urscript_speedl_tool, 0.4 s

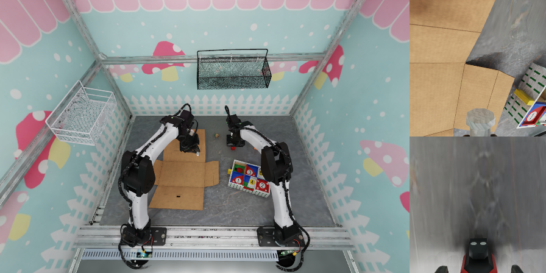R 166 853 566, 0 96 26, 100 0 -2, 47. L -46 746 459, 43 90 -2, 89 -43 14, 13. Camera 881, -1 80 59, 100 1 0

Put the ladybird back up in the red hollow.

speedl(in_tool([-0.002, 0.000, 0.002, 0.00, 0.00, 0.00]), a=5) # right
rq_move(124) # right
speedl(in_tool([0.000, 0.000, 0.000, 0.00, 0.00, 0.00]), a=5) # left
rq_move(239) # left
